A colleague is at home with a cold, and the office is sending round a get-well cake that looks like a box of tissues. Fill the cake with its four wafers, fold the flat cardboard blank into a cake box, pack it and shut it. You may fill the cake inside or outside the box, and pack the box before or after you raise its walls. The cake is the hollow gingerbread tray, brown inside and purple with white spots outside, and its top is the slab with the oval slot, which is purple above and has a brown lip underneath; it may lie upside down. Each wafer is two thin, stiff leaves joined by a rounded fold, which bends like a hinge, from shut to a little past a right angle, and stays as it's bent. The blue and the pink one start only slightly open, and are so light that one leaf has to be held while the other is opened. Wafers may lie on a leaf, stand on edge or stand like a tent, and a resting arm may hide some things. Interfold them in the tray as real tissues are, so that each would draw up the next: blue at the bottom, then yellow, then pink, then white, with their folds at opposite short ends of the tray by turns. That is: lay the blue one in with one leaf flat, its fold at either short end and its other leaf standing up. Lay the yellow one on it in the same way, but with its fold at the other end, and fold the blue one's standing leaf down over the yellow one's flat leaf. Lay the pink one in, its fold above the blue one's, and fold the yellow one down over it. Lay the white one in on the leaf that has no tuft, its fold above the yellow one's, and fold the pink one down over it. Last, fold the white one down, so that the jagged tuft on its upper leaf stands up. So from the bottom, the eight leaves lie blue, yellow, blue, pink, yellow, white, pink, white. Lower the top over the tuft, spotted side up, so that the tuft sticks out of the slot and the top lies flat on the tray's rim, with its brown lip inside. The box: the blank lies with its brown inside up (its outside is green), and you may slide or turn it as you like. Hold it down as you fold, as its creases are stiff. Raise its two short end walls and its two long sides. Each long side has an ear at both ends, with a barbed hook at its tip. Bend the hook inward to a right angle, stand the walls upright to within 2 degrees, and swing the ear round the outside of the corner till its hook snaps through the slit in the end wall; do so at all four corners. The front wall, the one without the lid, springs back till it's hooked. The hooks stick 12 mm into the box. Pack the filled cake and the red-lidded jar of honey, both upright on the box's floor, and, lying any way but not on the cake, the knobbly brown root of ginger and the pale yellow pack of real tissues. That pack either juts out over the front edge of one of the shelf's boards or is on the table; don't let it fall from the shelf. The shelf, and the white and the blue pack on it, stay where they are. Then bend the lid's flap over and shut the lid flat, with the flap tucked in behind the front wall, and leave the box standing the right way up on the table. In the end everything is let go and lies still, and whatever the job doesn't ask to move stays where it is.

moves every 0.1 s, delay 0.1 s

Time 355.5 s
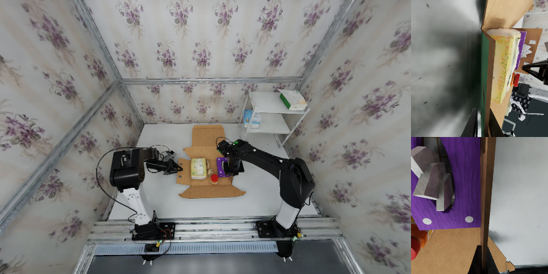C550 R538680331507600494600493501003 L464690343588547502547412501003

L500498500
L500498500
L500498500
L500498500
L500498500
L500498500
L500498501
L501496500500500505498
L503494500500500509498
L505491500500500515498
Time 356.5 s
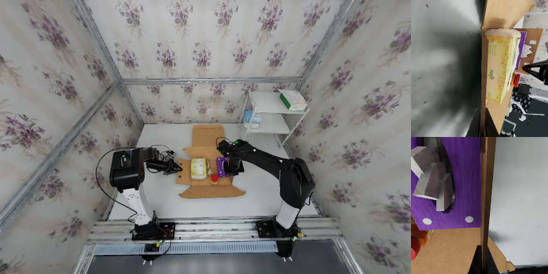C550 R538680331507600494600493501003 L464690343587549503549413501003

L506491501500500519498
L508492501500501521498
L508494501500500522498
L508496501500500522498
L508496500499500523498
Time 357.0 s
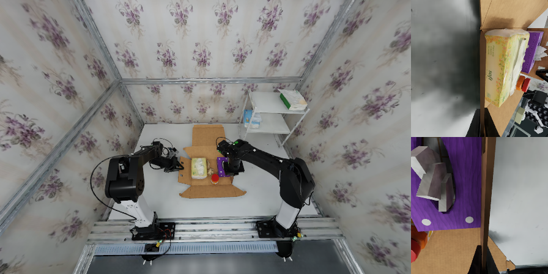C550 R539680331508599494600492501003 L467686343574568503568426500003

R498500499 L508496501499501524498
R498500499 L508495501499501524498
R497500499 L508495501499501524498
R497500499 L507495500499500524498
R497500499 L508496499499500524498
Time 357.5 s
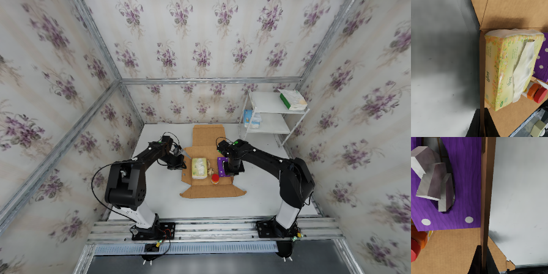C550 R539680331509599494600491501003 L471684344552585502585448501003

R497500499 L507495499500500524498
R497500499 L508496498500500524498
R496500499 L508496499500500525498
R497500499 L508497500500501525498
R497500499 L509499502499501525498
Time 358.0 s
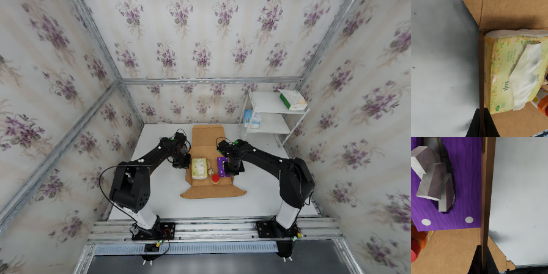C550 R539680331510599494600491503003 L475681343524597502597476502003

R497500499 L508502502499502524498
R497500499 L508503502499502523498
R496500499 L506504501500502520498
R497500499 L505504501500502518498
R497500499 L503504501500502515498
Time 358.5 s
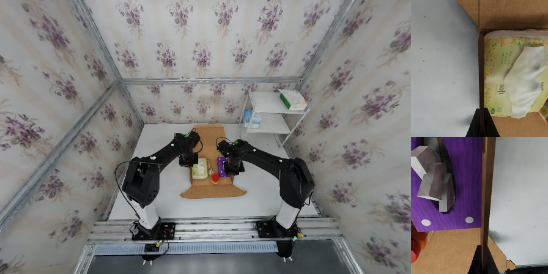C550 R539680331510599494600490502003 L478681343503600502600497502003

R497500499 L502504501499502513498
R496500499 L501504501499502510498
R497500499 L500504500499502509498
R497500499 L499504500499502508498
R496500499 L499504500499502507498
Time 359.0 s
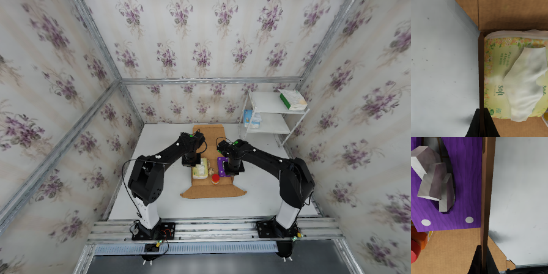C550 R539680331510599494600490502003 L479681343495600502600505502003

R496500499 L499504500499502507498
R496500499 L499504500499502506498
R497500499 L499504500499502506498
R497500499 L499504500499502506498
R497500499 L499504500499502506498
R497500499 L499504500499502506498
R497500499 L499504500499502506498
R497500499 L499504499499502505498
R497500499 L498504498499501504498
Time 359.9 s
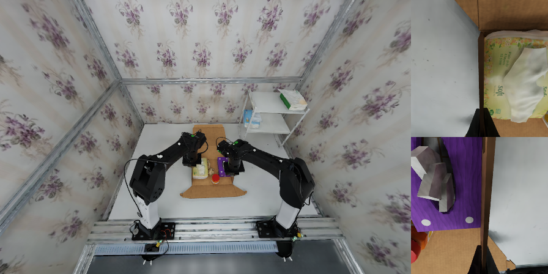C550 R539680331510599494600490501003 L479681344493600502600507502003

R497500499 L497503498499501503498
R497500499 L497502498
R497500499 L497502498
R497500499 L497502498499501502526
R498500499 L497502498499501502526
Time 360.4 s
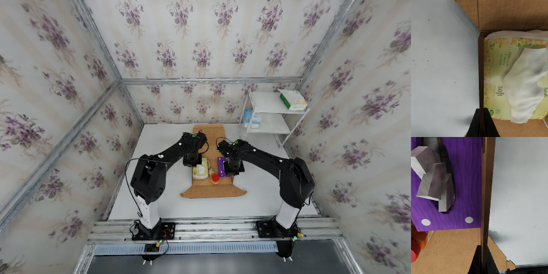C550 R539680332509599494600491500003 L480681343491600502600509501010

R498500499 L497502499499501502518
R498500498 L495503504
R498500498500497500497 L494503506
R498500498500497500497 L494503506
R499500498500497500497 L494503507
